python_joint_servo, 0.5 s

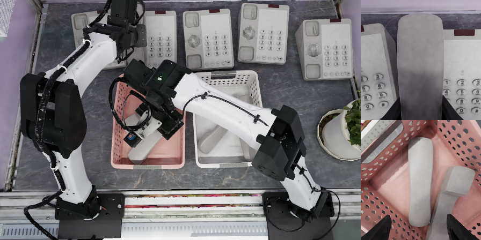R joints 57 129 120 -76 -13 -81, 216 101 107, -15 20 -97, 68 74 5, 73. L joints -16 120 93 -25 -9 -12, 530 183 98, 62 -1 -78, -1 -100 1, 44. Camera 16 28 796, 30 1 -95, -1 -100 -1
right.servo_j([0.995, 2.254, 2.095, -1.328, -0.236, -1.413])
right.gripper.move(0.073)
left.servo_j([-0.278, 2.091, 1.618, -0.436, -0.161, -0.201])
left.gripper.move(0.044)

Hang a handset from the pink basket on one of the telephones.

right.servo_j([0.995, 2.254, 2.101, -1.329, -0.236, -1.415])
left.servo_j([-0.282, 2.095, 1.599, -0.427, -0.170, -0.201])
left.gripper.move(0.000)
